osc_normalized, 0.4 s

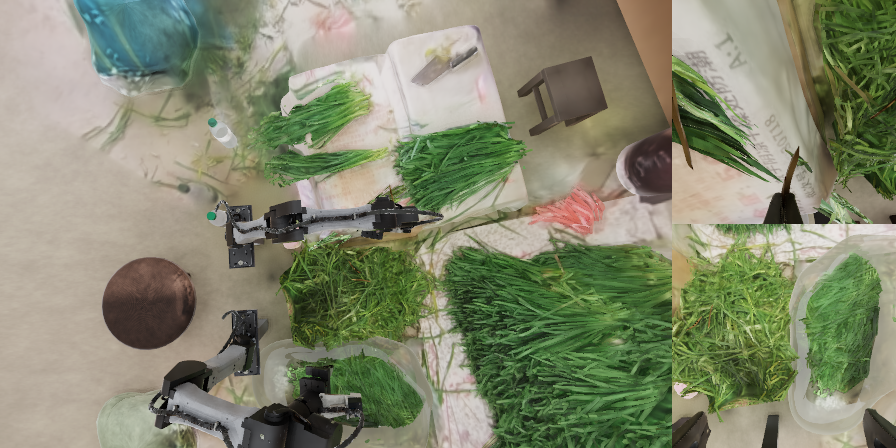R 278 -225 580, 45 -1 -89, -1 -100 0, 93. L 433 183 349, -4 0 -100, -24 -97 1, 4. Camera 305 109 1439, 2 7 -100, 100 -7 1

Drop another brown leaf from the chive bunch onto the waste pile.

[0.000, 0.000, 0.000, 0.000, 0.000, 0.000, -1.00, -0.015, -0.324, -0.071, 0.001, -0.010, -0.034, 1.00]
